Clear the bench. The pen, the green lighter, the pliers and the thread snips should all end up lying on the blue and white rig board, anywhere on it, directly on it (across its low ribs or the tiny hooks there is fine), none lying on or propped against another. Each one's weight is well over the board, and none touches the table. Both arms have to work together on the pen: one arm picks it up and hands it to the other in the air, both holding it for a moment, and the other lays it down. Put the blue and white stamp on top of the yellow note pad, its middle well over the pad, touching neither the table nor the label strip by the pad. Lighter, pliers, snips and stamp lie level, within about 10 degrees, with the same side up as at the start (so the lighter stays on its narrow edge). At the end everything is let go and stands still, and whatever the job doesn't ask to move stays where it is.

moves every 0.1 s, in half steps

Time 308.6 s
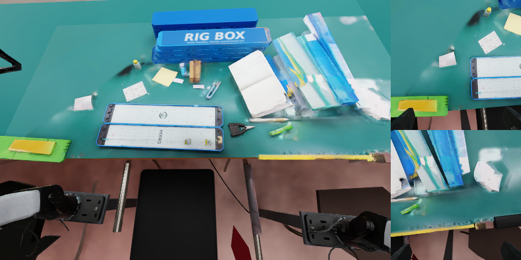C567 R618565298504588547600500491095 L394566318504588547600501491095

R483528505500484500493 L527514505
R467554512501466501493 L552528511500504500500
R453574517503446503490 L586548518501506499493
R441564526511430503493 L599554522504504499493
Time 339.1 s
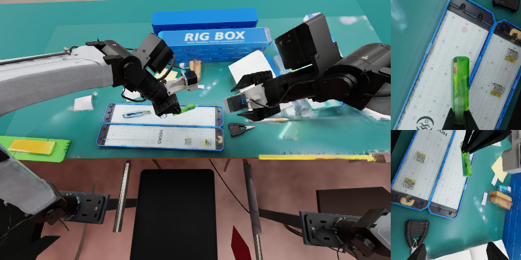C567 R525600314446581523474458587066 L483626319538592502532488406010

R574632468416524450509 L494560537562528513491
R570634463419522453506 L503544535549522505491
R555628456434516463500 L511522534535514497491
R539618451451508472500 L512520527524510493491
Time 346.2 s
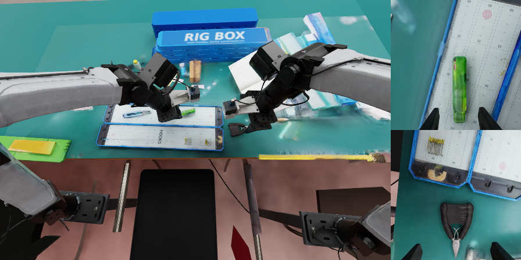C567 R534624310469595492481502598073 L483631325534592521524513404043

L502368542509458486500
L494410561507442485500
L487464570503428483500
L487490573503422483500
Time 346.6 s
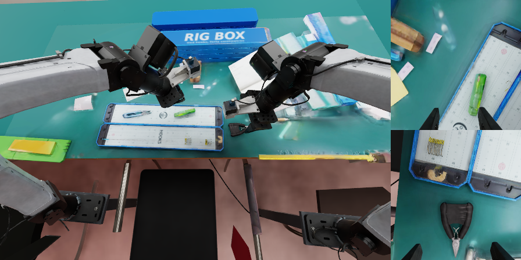C567 R534624310469595492481502598073 L484618333534588533548514413043

L490500585506418480500
L494500595509416478500
L495494599513414476496
L496488603516412473500
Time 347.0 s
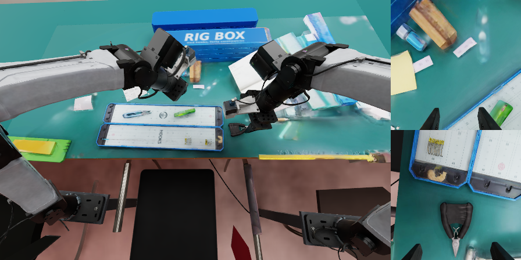C567 R534624310469595493481502598073 L484622344524586545577511438041

L495490605518412475500
L491494606518412475500
L488502609516418476500
L483508607513424479500
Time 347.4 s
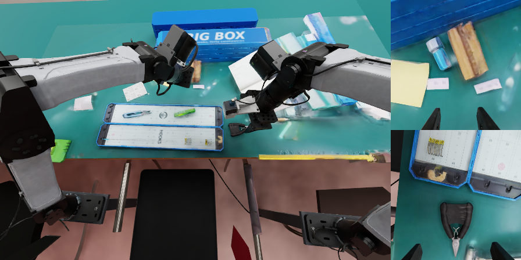C567 R534624310469595493481502598073 L485624357514581557595505468040

L479512594510444488500
L478516576507464493500
L476508545504480499500
L481498524503488500500
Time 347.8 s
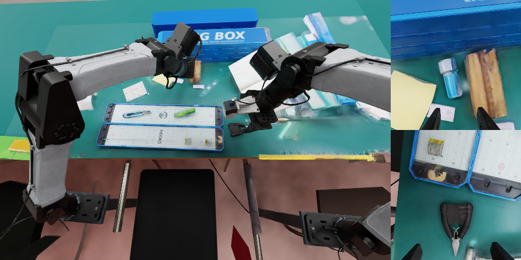C567 R534624310469595493481502598073 L484628369506579561599500489040

L484490512503492500500
L490486510503494500500
L490486510504496502500
L490486510
L490486510
L490486510
L488486511
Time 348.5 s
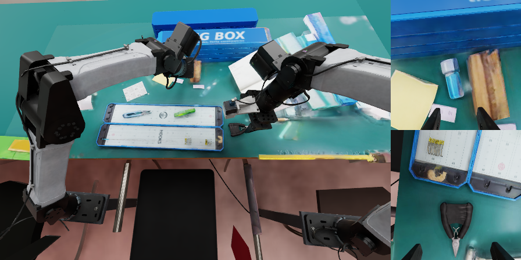C567 R534624310469595493481502598073 L484628370506579561600500490040

L490488510
L491488508
L494488508
L496490507
L496488507
L496490507
L496490507
L494490506
L494490506
L494490506
L494490506
L494490506
L494490506
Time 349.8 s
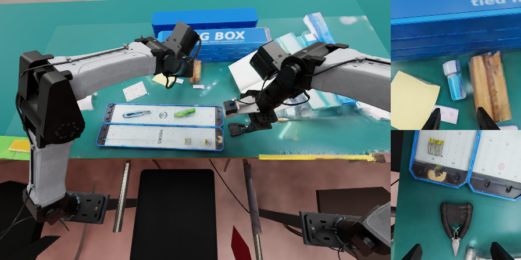C567 R534624310469595493481502598073 L483628370505578562600501491040

L496492504
L498492504
L500492503
L501492501
L501494501
L500494500
R494520500 L498500513496504493500
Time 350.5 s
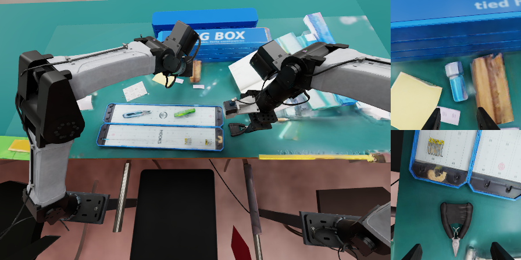C567 R534624310469595492481502598073 L483627371504578562600501492040

R487538498500502500500 L497506525492508488500
R483554500 L498514535489510486500
R476562504 L501530535486514486500
R472562505 L507546524486514491500
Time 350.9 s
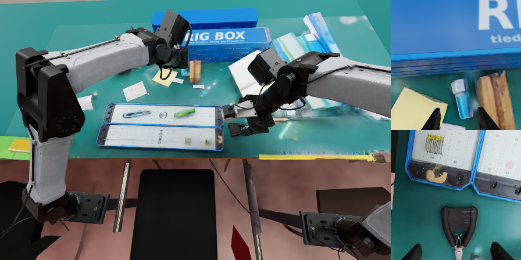C567 R533629309468595493483502598073 L480626378510579561599494492040

R473568504 L510554513487514495500
R477564502 L514546509492512497500
R480558502 L514536506494510497500
R484552504 L514524509497508497500
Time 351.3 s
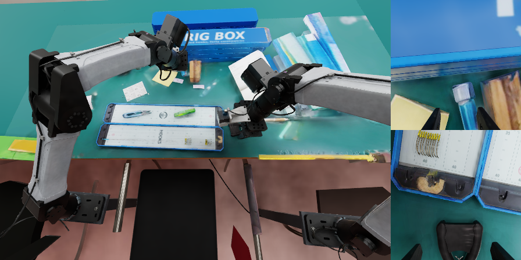C567 R531635309468594493483501598073 L480632380512581558599493489040

R486550503 L511518509499506499500
R490548501 L511514506499506499500
R493548501 L510514502499506499500
R493540501 L510514499499506499500
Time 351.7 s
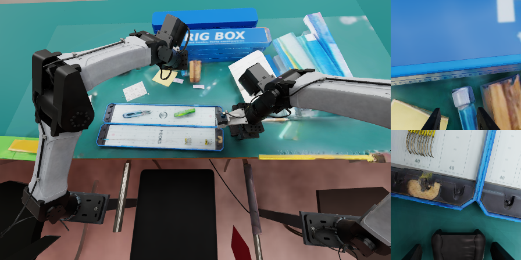C567 R530638309467594494483501599073 L480632381512581558599493489040

R494534500 L510514499497506497500
R494532500 L510514499497506497500
R496532498 L510514499497506497500
R496532498 L510514499499506499500
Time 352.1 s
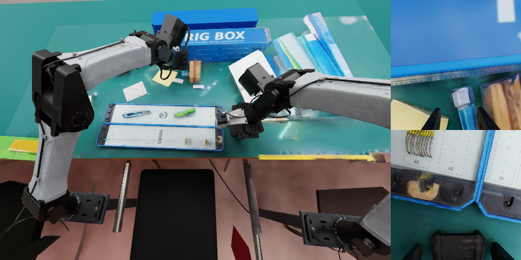C567 R530638309467594494483501599073 L480633381512581558599493489040

R496532498 L510514499499506499500
R496532498 L510514499
R496532498 L507514499
R496532498 L507514499
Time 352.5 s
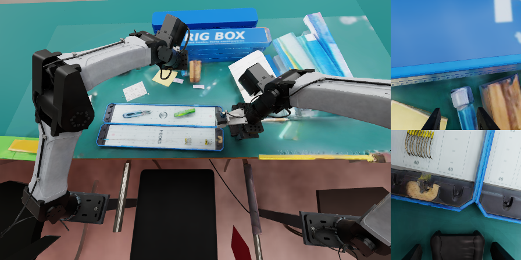C567 R530638309467594494483501599073 L480633381513581558599492488040

R497532500 L507514499
R499532499 L507514499
R500532500 L507514499
R501532499499500493500 L507514499
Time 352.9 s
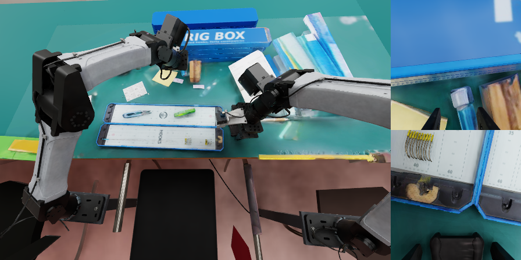C567 R529638309466594493483501599073 L480633381513581558599492488040

R501530499499500493500 L507514499
R501532499499500493500 L507514499
R503530500499500493500 L507514499
R504532499499498493500 L507512499
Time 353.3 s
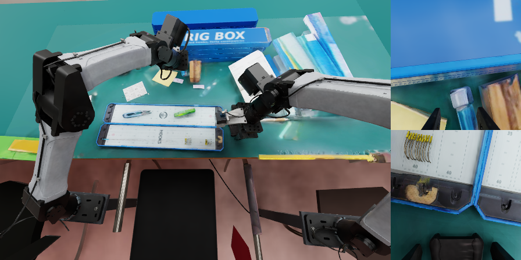C567 R529638309466594493484501599073 L481633381513581558599492488040

R504530499499498493500 L506512497
R504530499499498493500 L503508497
R504530499499498493500 L503504497
R504530499500498492500 L503504497
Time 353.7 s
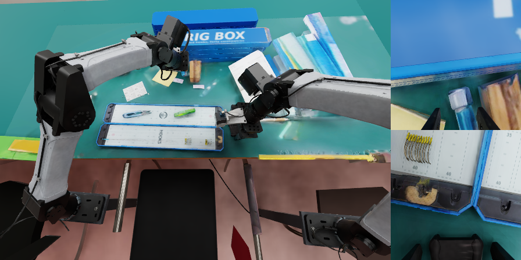C567 R529638309465594493484501599073 L481634381514581558599492487040

R504530499500498492500 L502506496
R506530497500498492500 L500506497
R506530497500498492500 L502504496
R506530497500498492500 L502506496
R506530497500498492500 L503514500
R506532497500498492500 L504522504
R506532497500498492500 L504528507
R506530497500498492500 L504526510
R506530497500498492500 L505518511
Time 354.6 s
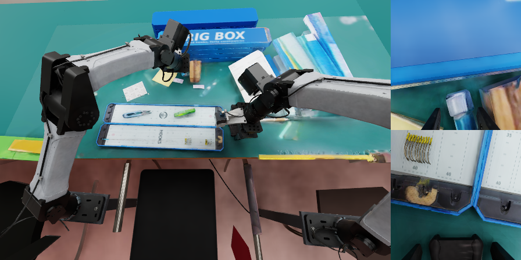C567 R529638309465594493484501599073 L482637382514581557599492487040

R506530497500498492500 L503518509
R506532497500498492500 L501514507
R506532497500498492500 L498512507
R506532497500498492500 L497508506
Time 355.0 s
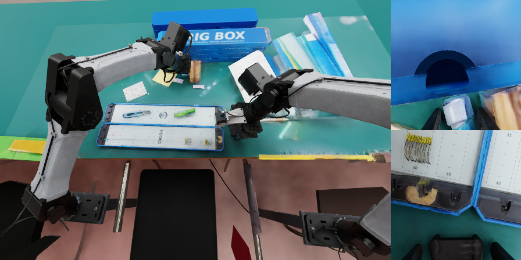C567 R529638309465594493484501599073 L483639383515581557599492486040

R506530497500498492500 L497506503
R506530497500498492500 L497504503
R506532497500498492500 L497504503
R506532497500498492500 L497504503
R506530497500498492500 L496504501
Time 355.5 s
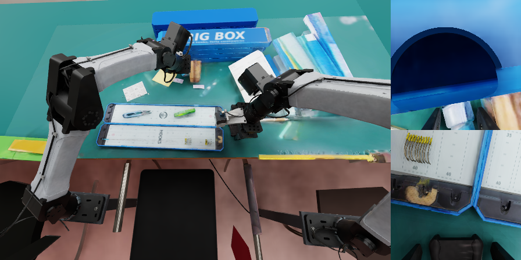C567 R529638309465594493484501599073 L483640383515581557599491486040

R506530497500498492500 L496502501
R506530497500498492500 L496502501
R506530497500498492500 L496502501
R506530497500498492500 L496502501
R506530497500498492500 L496502501
R506530497500498492500 L496502501
R506530497500498492500 L496502501
R506530497500498492500 L497502500
R506532497500498492500
R506530497500498492500
R506530497500498492500
R506530497500498492500
R506530497500498492500
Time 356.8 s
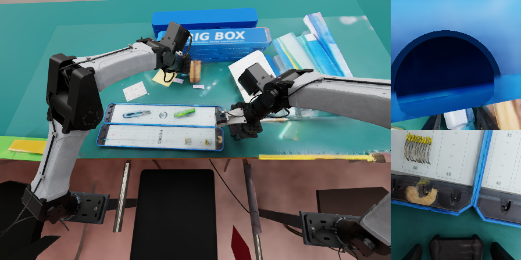C567 R529638309465594493484501599073 L483640383515581557599491486040

R506530497500498492460 L499502499499500501461
R506530497500498492460 L499502499499500501461
R508530500500498492460 L497504497499500501476
R511530497499500490460 L497504497499500501476
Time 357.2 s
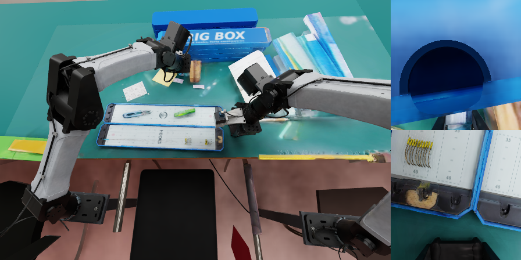C567 R528638309464593493484501599051 L483639384515581557599491486025

R511530497499500490460 L499504499499500501476
R511530497499500490460 L497504497
R511490497499498490490 L496476493
R511448497499498490490 L493448487
R511410497499500490490 L488410481
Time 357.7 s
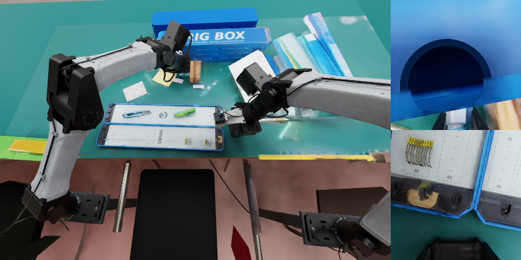C567 R528637309467594492483502599051 L482639383514582556599492486025

R507372499502500493490 L486376477
R468364492503504497490 L458358471503500503490
R433368481504506499490 L434346472510500504490
R393404469501508499490 L414398474511500506490
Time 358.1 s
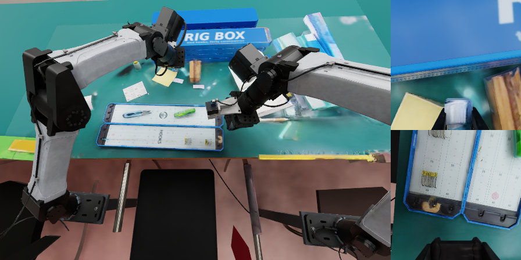C567 R520622310467594494483500599051 L475627379511583554599496486025

R376446466499512499490 L407464478510500507490
R375490467494518494490 L434524489507500507490
R380512473493522493490 L465552498508502506490
R389512482496522493490 L498536507513504499490
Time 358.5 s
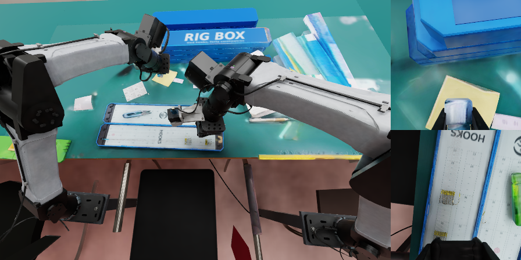C567 R496623303468595493485502599051 L462633375505585553599502488025

R394504491500520497490 L512524513514504495490
R426518498501518499490 L517518512513502493490
R458538502501516499490 L515522507510502496490
R490546507500514497490 L511524503506502497490
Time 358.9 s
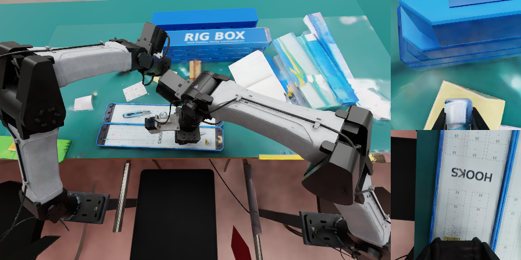C567 R483630300470595494491503600051 L463637377506583556599501487025

R495542515504510502490 L511522500506502497490
R497532517506506503490 L510512499
R493522518507504504490 L509508497
R491510520508504506490 L509508495
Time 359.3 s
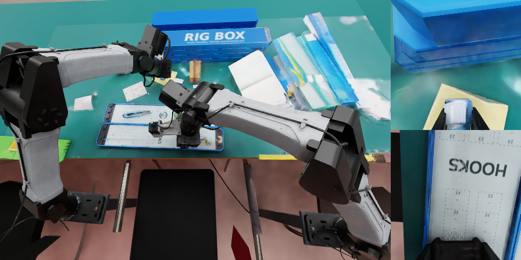C567 R484637300471596494493505600051 L463638378507582557599501487025

R491514520507504504490 L507508493
R491514520507504504490 L507508493
R491514520507502504490 L507508493
R491514520507502504490 L507508493
R491514520507502504490 L509508492
R491514520507502504490 L507508493
R491514520507502504490 L507508493
R491512520507502504490 L507508493
R491514520507502504490 L507508493
R491514520507502504490 L507508493
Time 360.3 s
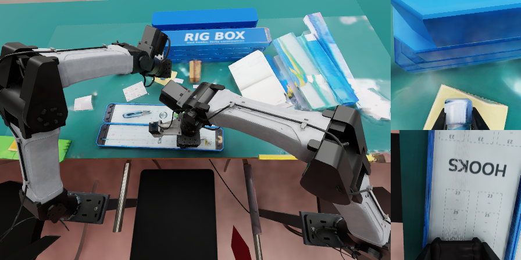C567 R484637300471595494493504600051 L463638378507581558599501487025

R491512520507502504490 L509508492
R491506520507502504490 L506498492
R491498520507502504490 L503490492
R491496520507502504514 L502488493499500501514
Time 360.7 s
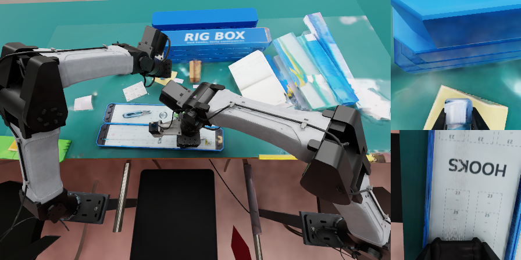C567 R484637300471595494493504600051 L463638378507581558599500487025

R491494520507502504500 L503488492499500501511
R491492520507502504507 L502484493499500501520
R497488508 L502478496500500500511
R503454506 L499448490500500500507
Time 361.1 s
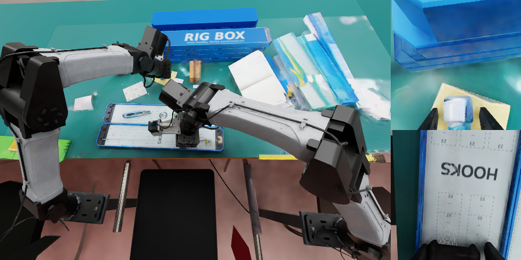C567 R483637301469595496494502600060 L463639377506582557599501487045

R507422502 L497418486
R525376501 L496376476500506497500
R541342500 L496336467500510494500
R595356506506500503494 L507314444497530489500
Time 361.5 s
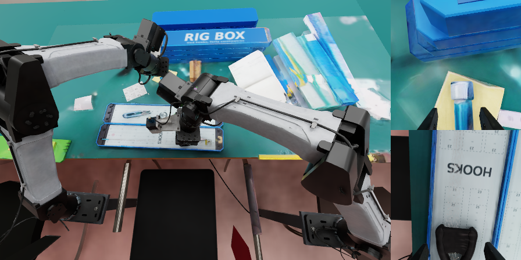C567 R484631301471596495494503600060 L461633374505584553599503486046

R640370516510500504494 L516314418490546484500
R676404528511500506492 L521348392482562484500
R674430546515498510495 L520386379475568485500
R660452546517494512492 L518414375471572487500
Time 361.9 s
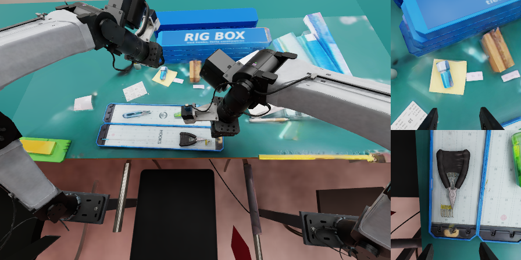C567 R509619302473596496497503600049 L464610363523586546593495463046

R652462540518488510494 L518424372469574488500
R649460537520486512492 L520418370469574485505
R652456537521486513495 L523406370472574482505
R653456536521486513493 L521398363474574481500
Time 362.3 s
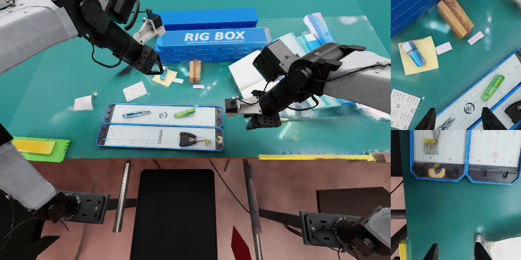C567 R540619308472596499497500600038 L467604345538591518573483433050

R653460533521486510495 L517396356472574480500
R639470527520484509493 L516402349474570481500
R628478521515484507495 L516408343474566481500
R606490518514482506495 L515426350476552484500
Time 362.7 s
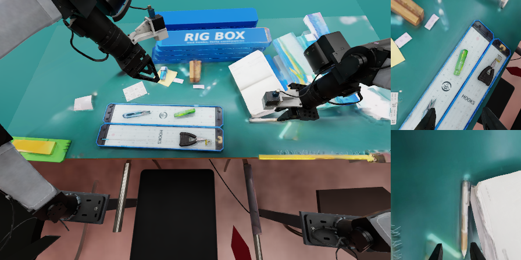C567 R564620314470595503497495600030 L469595329545589495548471417050

R592500515514484506500 L516432357481544485500
R568508510511486506500 L517442376488528487500
R552512508508488506500 L512456391492516488500
R528502506507490504500 L506466422493508490500
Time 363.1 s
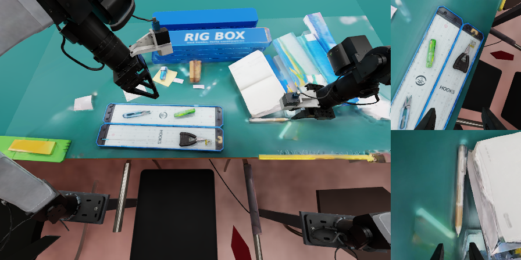C567 R575623316469595506493492599028 L472592314545588483535465413050

R513496502504492504500 L504468452496504490500
R503490497503494503500 L505466473497500489500
R502486496 L505470476496500490500
R503486494 L503468475496500490500
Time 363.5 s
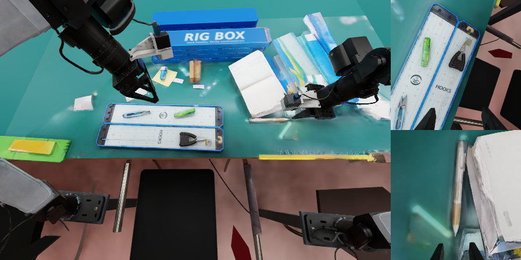C567 R576624317468595506491490599028 L472591312545588483534465413050

R503486494 L503468475496500490500
R503486494 L503468475496500490500
R503486494 L502468476496500490500
R503486494 L502468476496500490500
R503486494 L503468475496500490500
R503486494 L503468475496500490500
R504488496 L503468475496500490500
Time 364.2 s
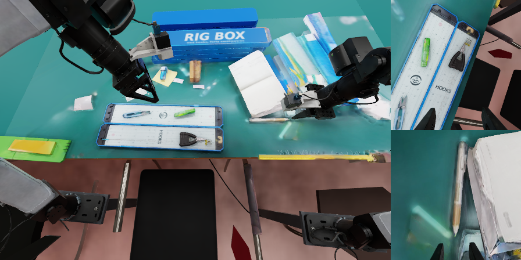C567 R576624317467594506490490599028 L472591312545588483534465413050

R503488497 L502468476496500490500
R503488497 L502468473496500490500
R503488497 L502468473496500490500
R503488497 L502470473496500490500
R503488497 L503468475496500490500
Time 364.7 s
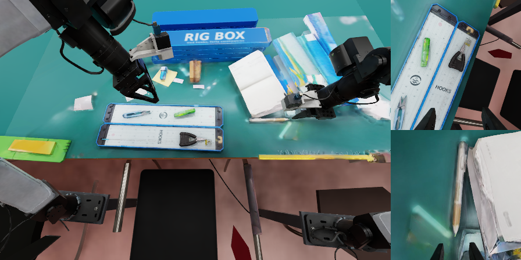C567 R576624317467594506490490599028 L472592312545587483534465413050

R503488497 L503468475496500490500
R501488499 L502466476496500490500
R501488501 L502466476496500490500
R500488503 L503466475496500490500
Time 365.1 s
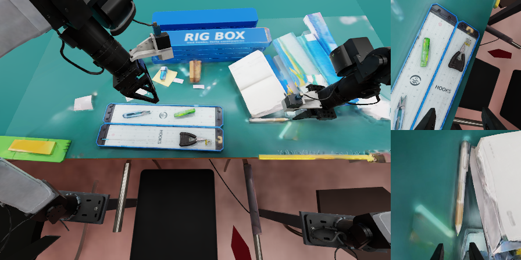C567 R576624316467594505490492599028 L472592312545587482534465413050

R500488503 L503466475496500490500
R501488504 L503466475497500491500
R501488504 L502466476497500491500
R501488504 L502466476497500491500
R498488504 L502466476497498491500
R498488504 L502466476497500491500
R498490504 L501466477497498491500
R498492504 L501466477497500491500
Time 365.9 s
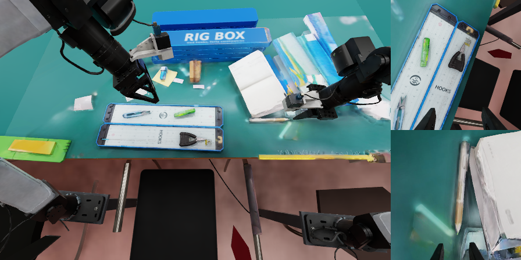C567 R576623316467594505490491599028 L472592312545587482534465413050

R498494504 L501466477497500491500
R498494504 L502466476497500491500
R494508506 L502466476497500491500
R490524507 L502466479497500491500
R486536508 L502466479497500491500
R484548507 L502466479497500491500
R483550508 L503466477497500491500
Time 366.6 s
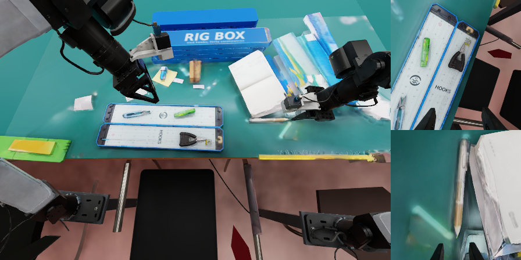C567 R576626316467594507490489599028 L472592312545587482534465413050

R481552507 L503466477497500491500
R483548505 L502466479497498491500
R484542504 L500468480497498491500
R487536504 L500468480497500491500
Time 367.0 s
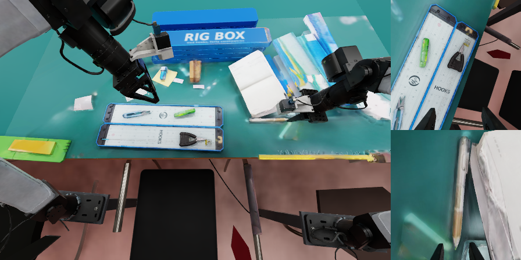C567 R575630317467594507490489599028 L473591312546587482534464413050

R489532503 L500468480499500493500
R492528500 L500470480499500493500
R492526497 L500470480499500493500
R492526494 L500470480499500493500
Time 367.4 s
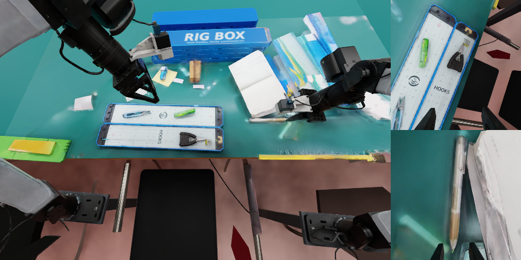C567 R574631318467594508490488599028 L473591312546587482534464413050

R492526494 L500470480499500493500
R492526494 L499470482499500493500
R492524494 L500474483499500493500
R492524494 L500484486
